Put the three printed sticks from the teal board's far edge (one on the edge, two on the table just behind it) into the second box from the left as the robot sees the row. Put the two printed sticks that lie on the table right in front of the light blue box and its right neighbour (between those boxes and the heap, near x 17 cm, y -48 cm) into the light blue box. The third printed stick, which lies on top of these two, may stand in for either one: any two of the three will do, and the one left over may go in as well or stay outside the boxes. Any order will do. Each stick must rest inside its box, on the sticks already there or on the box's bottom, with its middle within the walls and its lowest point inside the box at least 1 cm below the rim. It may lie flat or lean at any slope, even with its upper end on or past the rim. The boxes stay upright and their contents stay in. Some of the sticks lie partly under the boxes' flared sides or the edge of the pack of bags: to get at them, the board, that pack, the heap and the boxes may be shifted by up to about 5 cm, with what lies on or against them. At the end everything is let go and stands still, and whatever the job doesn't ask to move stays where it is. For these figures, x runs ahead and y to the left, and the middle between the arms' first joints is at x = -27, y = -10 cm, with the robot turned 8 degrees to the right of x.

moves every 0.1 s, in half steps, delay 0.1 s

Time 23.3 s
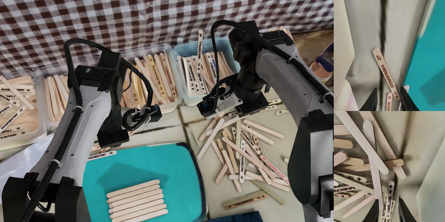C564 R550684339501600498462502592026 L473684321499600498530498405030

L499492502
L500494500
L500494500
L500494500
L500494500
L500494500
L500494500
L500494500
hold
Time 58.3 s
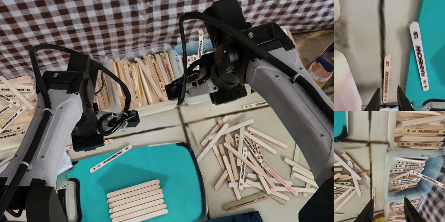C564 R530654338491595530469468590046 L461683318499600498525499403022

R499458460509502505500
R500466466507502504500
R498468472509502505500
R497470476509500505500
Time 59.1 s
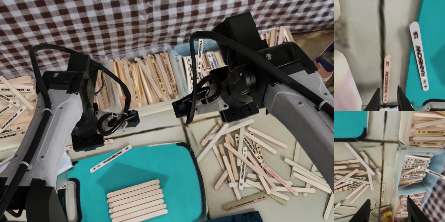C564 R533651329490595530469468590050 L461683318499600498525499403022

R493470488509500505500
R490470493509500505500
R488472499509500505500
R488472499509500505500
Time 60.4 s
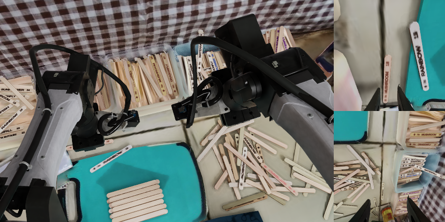C564 R532648327489593534471464589050 L461683318499600498525499403022

L496506501500506500506
L491512503500510500506
L493518502500510500500
L495522503500506500500
L499522498
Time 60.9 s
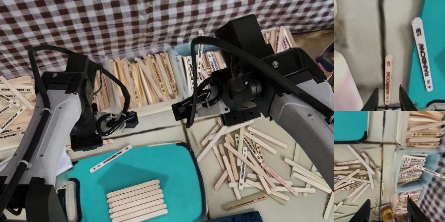C564 R532648327489593534471464589050 L460685319499600499522500402027

L500524494
L499528489
L498532485494502500500
L499530481494502500500
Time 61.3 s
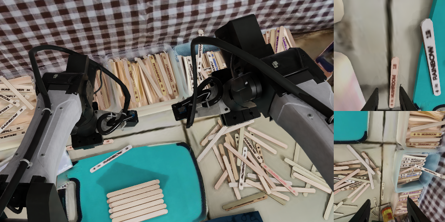C564 R532648327489593534471464588050 L460686321499600501521501402027

L499524483494502500500
L499518483494502500500
L500514485494502500500
L498514485494502500500
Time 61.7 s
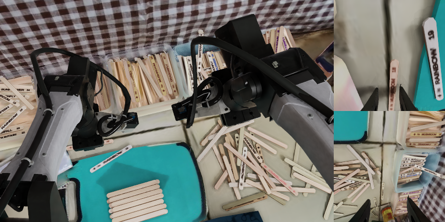C564 R532648327489593534471464588050 L460687320499600501521501402027

L500514485
L500512485
L499508489
L500504494
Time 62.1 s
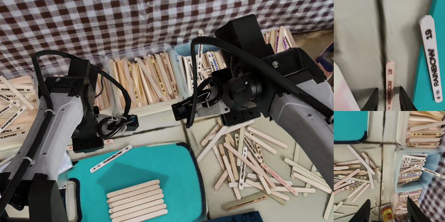C564 R532648327489593534471464588050 L460689319499600499521499402027

L500504494
L500504494
L500504494
L500504494
L500504494
L500504494
L500504494
L500504494
L499504496
L499504496498500499495
L499506498498500499495
L499504498498500499494
L499504498498500499494
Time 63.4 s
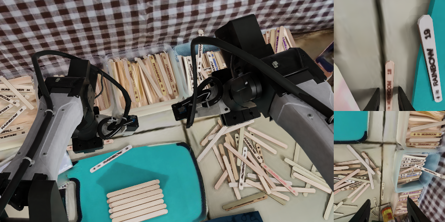C564 R532648327489593534471464588050 L460689319499600499520499402022

L500504500500500500494
L500504500500500500494
L501504498498500499494
L501504498498500499495
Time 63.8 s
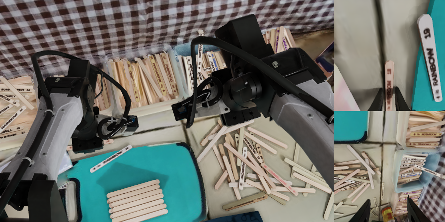C564 R532648327489593534471464588050 L460689319499600499520499402013

L500504500
L499504502
L499504502
L501504502
L501504502
L499504502
L501504502
L501504502
L501504502
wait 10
L499496502
L499490502
L501486504
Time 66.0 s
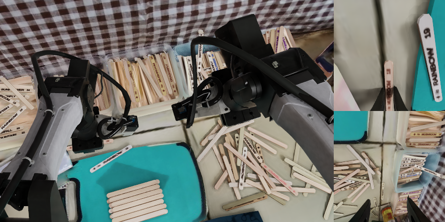C564 R532648327489593534471464588050 L460689319499600499520499402011

L501482504502500501500
L501482504
L501480504
L501480504
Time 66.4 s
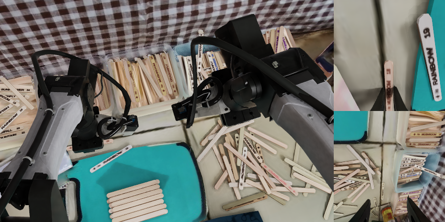C564 R532648327489593534471464588050 L460689319499600498520498402011

L501480504
L500480506
L500482506
L500482508
L499482510506500500500
L501482511506500500500
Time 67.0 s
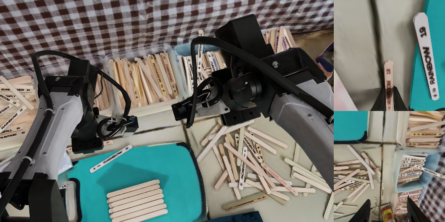C564 R532648327489593534471464588050 L460688318499600497520497402011

L499482510506500500500
L501484511506500500500
L500484508
L500484508
L500486506
L500486506
L501486504
L501486504
L501488504
L499494502
hold
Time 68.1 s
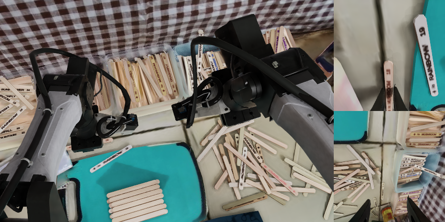C564 R532648327489593534471464588050 L460687319499600499520499402011

hold
hold
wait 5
L500468500508498502500
L499434502516496503500
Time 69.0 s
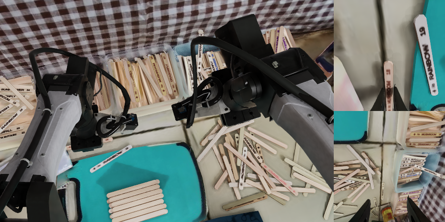C564 R532648327489593534471464588050 L459686319499600499520500402011

L499414502522496504500
L498416501523494507500
L498446499517494507500
L499472498512492508500
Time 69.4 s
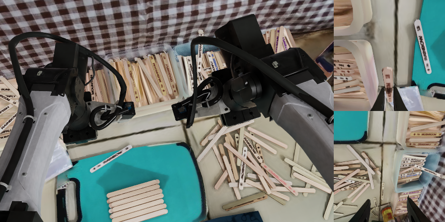C564 R532648327489593534471464588050 L459667322498599517521517404011

L494492515512492508500
L488500532514492508500
L482504553512492508500
L480504567512492508500
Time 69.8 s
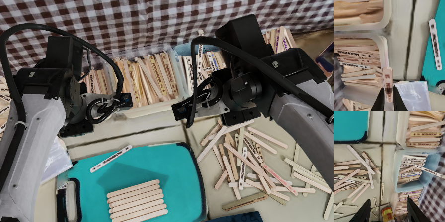C564 R532648327489593534471464588050 L457663327494596528522528407011

L480512569509492505500
L475538562503492505500
L474548561499494504500
L477570549497494503500
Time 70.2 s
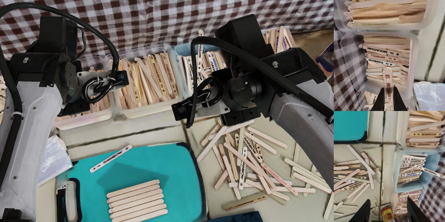C564 R532648327489593534471464588050 L454658340492592538523539411011

L482588539495496503500
L489606524493498504500
L493614517493498504500
L495604503489500503500
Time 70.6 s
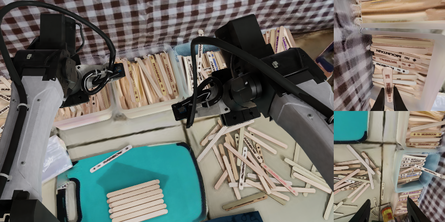C564 R532648327489593534471464588050 L452664347490590543524544414011

L495600488483500501500
L496584486483500501516
L498572487483498501516
L498566487485498502508
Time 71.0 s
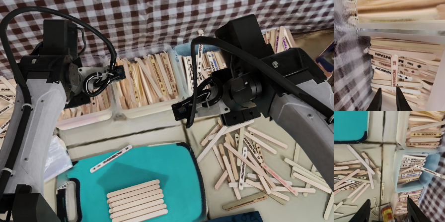C564 R532648327489593534471464588050 L451667347490590543524544413026

L500562487485500502500
L501530484485500502500
L502500480485500502500
L505470485489500501500
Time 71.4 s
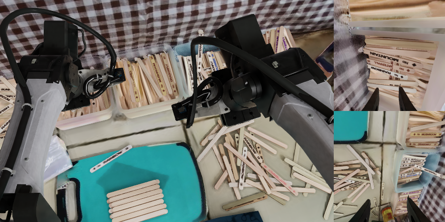C564 R532648327489593534471464588050 L451666344490592538524539411026

L507456492494500500500
L516484475490492499500
L526514462488486499500
L538536436484478497500
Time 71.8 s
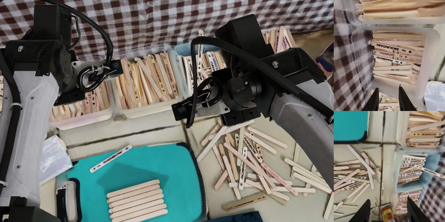C564 R532648327489593534471464588050 L451658341490593535526537411026

L549528421485472495500
L553514428489470495500
L550512429489466495500
L546520424487462494500
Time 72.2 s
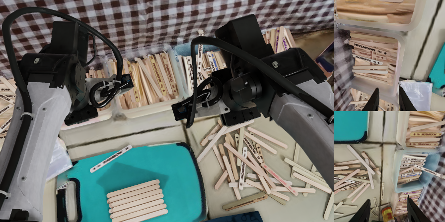C564 R532648327489593534471464588050 L459659329489595528537530412026

L544528421485462495500
L544532421481466492500
L544534423481468492500
L536546436478476489500
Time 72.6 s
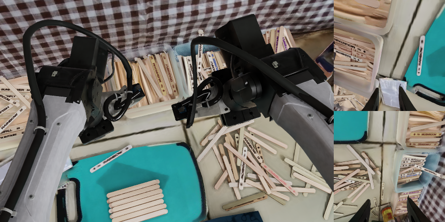C564 R532648327489593534471464588050 L465661318488597520550523417026

L532558447475484486500
L530578457472490483500
L531594459468494482500
L525588464470496487500
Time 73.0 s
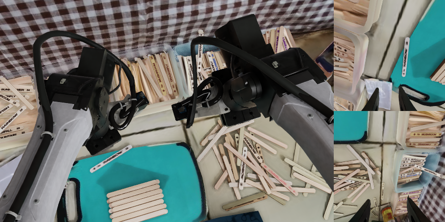C564 R532648327489593534471464588050 L469665314494599513556514418026

L521598464470498489500
L516600467473498492500
L515592471475498493500
L511588476478498496500
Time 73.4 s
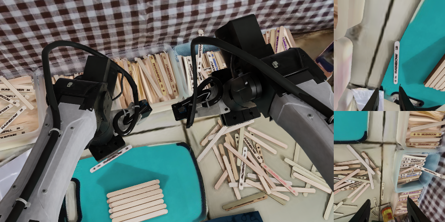C564 R532648327489593534471464588050 L471672311498600506556506417026

L508582479482498497500
L506576479484498497500
L503574476484498499500
L503570476484496499500
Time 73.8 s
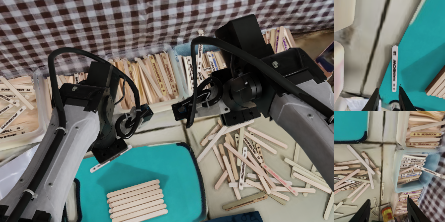C564 R532648327489593534471464588050 L471677312499600505556505417026

L503572476484498499500
L502568478484498499500
L503568476484498499500
L503570476484496499500
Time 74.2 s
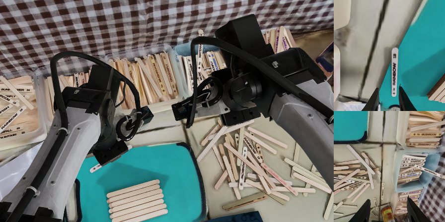C564 R532648327489593534471464588050 L471679312499600506556505417026

L503566476484496499500
L503562476484498499500
L503556476484498499500
L503554476484496499500
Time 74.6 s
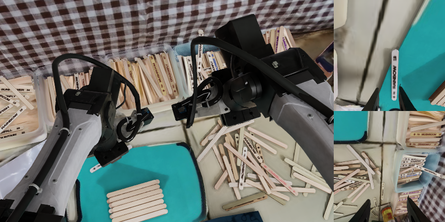C564 R532648327489593534471464588050 L471681312499600505556505417026

L503554476484496499500
L503554476484496499500
L502546478485498500500
L501524488494498500500
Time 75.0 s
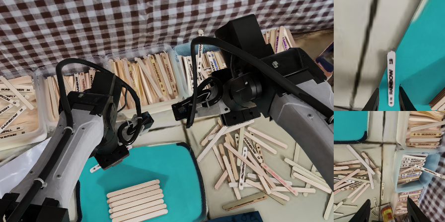C564 R532648327489593534471464588050 L471687309499600499556500417026

L501506496
L501504496
L501504496
L501504496
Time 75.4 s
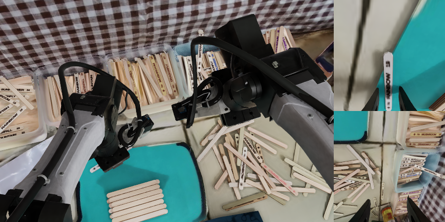C564 R532648327489593534471464588050 L471687309499600499557500418026

L501504496
L501504496
L501504496
L501504496
L501504496
L501504496
L501504496498500499495
L501506498498500499495
L501506498500500500494
L498504499499500502494
L498504499499502502494
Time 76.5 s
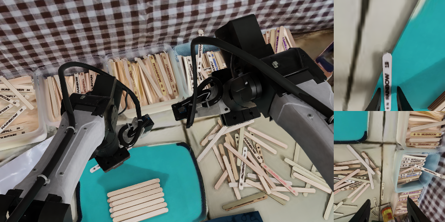C564 R532648327489593534471464588050 L472687309500600499557499418018

L496504499499502502494
L496506499499502504494
L496504501
L494504500
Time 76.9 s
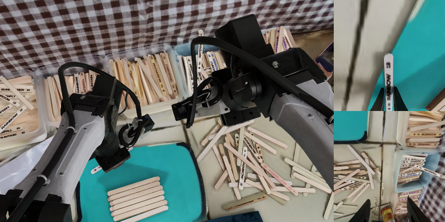C564 R532648327489593534471464588050 L472687309501600499557498418011

L496504499
L496504501
L496504501
L496504501
L496504501
L496504501
L496500501
L498496501
L498488501
L497480503
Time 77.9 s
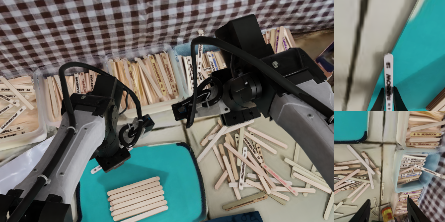C564 R532648327489593534471464588050 L472687309500600498557498418011

L496480505
L498482506
L502482507
L502482507
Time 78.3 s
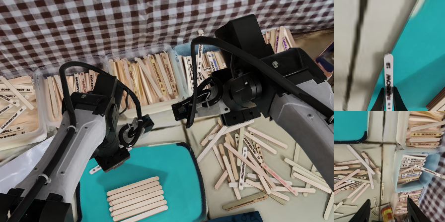C564 R532648327489593534470464588050 L471687308499600497557499418010

L502482507
L502482507
L504482507
L503482509506500495500
L505484510506500495500
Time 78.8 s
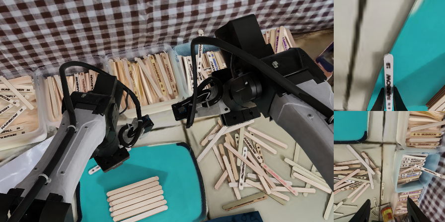C564 R532648327489593534470464588050 L471686308498600497557499418010

L504486507505500497500
L504486507
L503488505
L503488505
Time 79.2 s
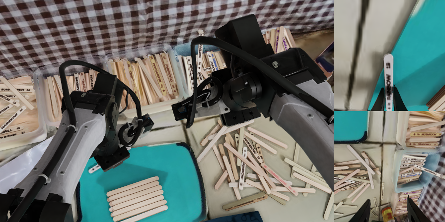C564 R532648327489593534470464588050 L471686309498600498557499418010

L503490503
L503490503
L502490501
L502490501
L502490501
L502494501
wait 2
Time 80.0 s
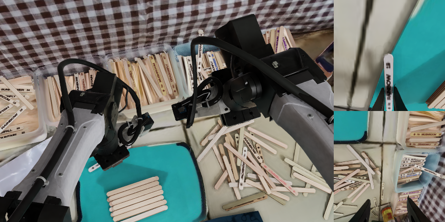C564 R532648327489593534470464588050 L471685309498600499557500418010

hold
L498472501505506504500
L496444505512514508500
L491426516520520510500
L486422521521524514500
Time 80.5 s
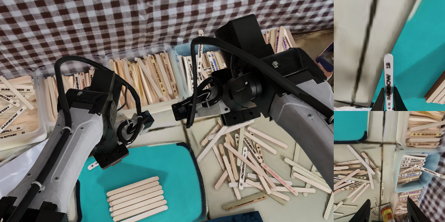C564 R532648327489593534470464588050 L471678310499600505554505416010

L478440525518526516500
L475456528518526518500
L465468540518524518500
L457474552518524516500
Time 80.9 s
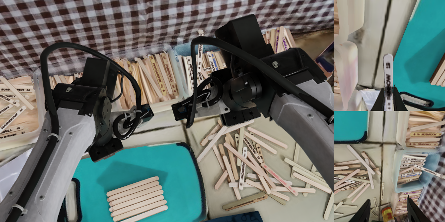C564 R532648327489593534470464588050 L469669314495599515543516411010

L445478565519522514500
L435484572516520515500
L444498561511516514500
L448516562507516512500
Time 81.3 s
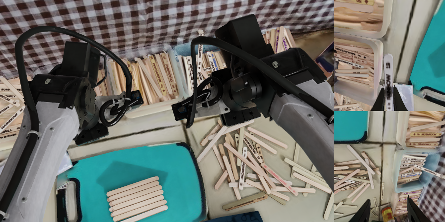C564 R532648327489593534470464588050 L461660325493595530535530411010

L448532564503516511500
L452536557501514511500
L455536553502510509500
L461534553502510509500
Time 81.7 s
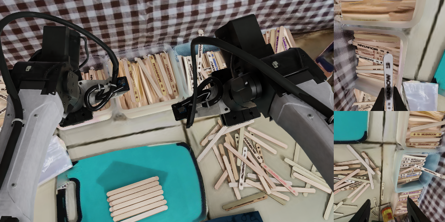C564 R532648327489593534470464588050 L454660334491593535528536411010

L471556550500508506500
L476580539498506506500
L484604525494502505500
L490616514491502503500
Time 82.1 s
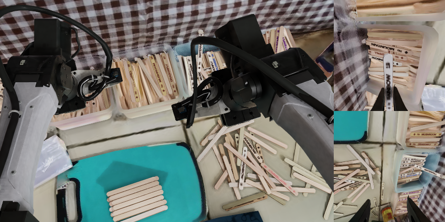C564 R532648327489593534470464588050 L451662343490590542525544414010

L490610497484500504500
L491600489482500503500
L491578487484500504516
L489564486487500502516
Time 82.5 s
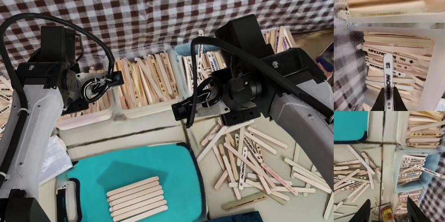C564 R532648327489593534470464588050 L451668344490590542525543413018

L489560486487500502509
L492556485487500502500
L492530483485500502500
L496504480485500502500
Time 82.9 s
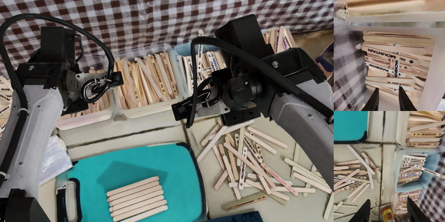C564 R532648327489593534470464588050 L450668343490591540524541412026

L497468482489500501500
L499444489
L504446480
L508448473499498502500
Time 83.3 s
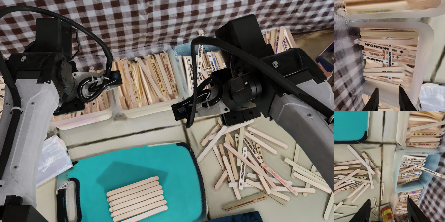C564 R532648327489593534470464588050 L451661339490593535525536410026

L516448455499498502507
L521448442501496502507
L518470447
L521488442498494501509
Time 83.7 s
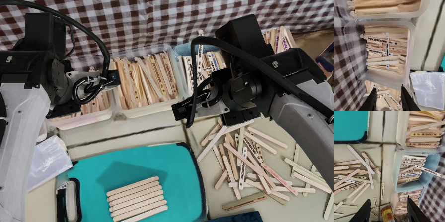C564 R532648327489593534470464588050 L453649331491592537524538411033

L522504433493492502509
L521506429493492502500
L521500437497492503510
L515502448499492504510
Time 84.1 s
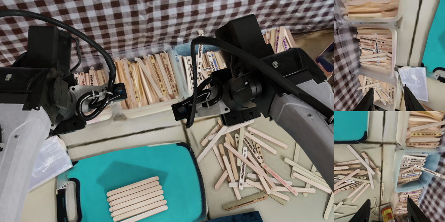C564 R532648327489593534470464588050 L457647321491593536526537411046

L511510455497492503500
L509516463495492503500
L507520469495492503500
L505518475495494503500
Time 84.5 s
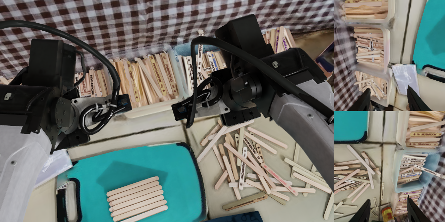C564 R532648327489593534470464588050 L459645315490593536527537411050

L505518476497494503500
L504516478496494505500
L504518478496496505500
L504518478495496503500
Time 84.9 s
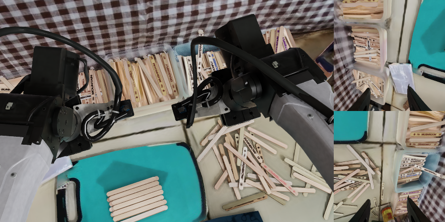C564 R532648327489593534470464588050 L460645312490593536528538412050

L501520482495496503500
L501518488495496503500
L500520492495496503500
L500522494494496505500
